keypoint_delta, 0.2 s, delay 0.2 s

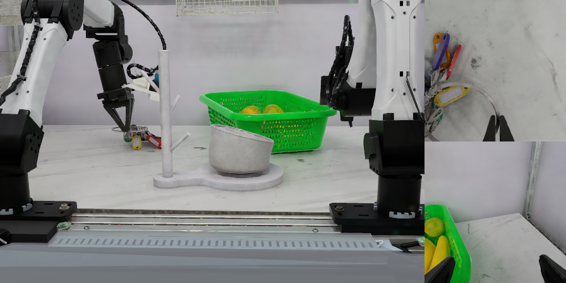R 319 168 1213, 32 5 95, 95 1 -32, 92. L -205 255 1245, 21 97 -9, -9 -7 -99, 4. Camera 321, 0 23 97, 100 1 0

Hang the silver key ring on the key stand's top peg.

R500500500 L493447475534492519520493509
